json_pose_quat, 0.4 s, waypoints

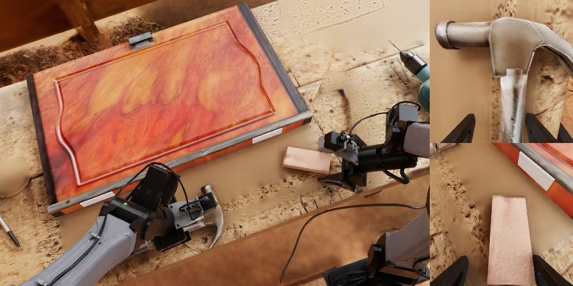R 259 -296 24, 38 67 -64, 87 -49 -1, 73. L 235 67 33, 13 -26 -96, -99 -7 -11, 58. Camera -1 -5 858, 43 -7 -90, -30 -95 -7
{"right": {"position": [0.259, -0.296, 0.024], "rotation": [0.217, -0.784, -0.453, -0.365], "gripper": 0.073}, "left": {"position": [0.235, 0.067, 0.033], "rotation": [0.049, 0.720, -0.679, 0.136], "gripper": 0.058}}

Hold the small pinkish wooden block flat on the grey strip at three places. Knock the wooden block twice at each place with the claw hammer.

{"right": {"position": [0.262, -0.297, 0.126], "rotation": [0.216, -0.783, -0.456, -0.364], "gripper": 0.087}, "left": {"position": [0.238, 0.070, 0.134], "rotation": [0.044, 0.722, -0.675, 0.146], "gripper": 0.082}}
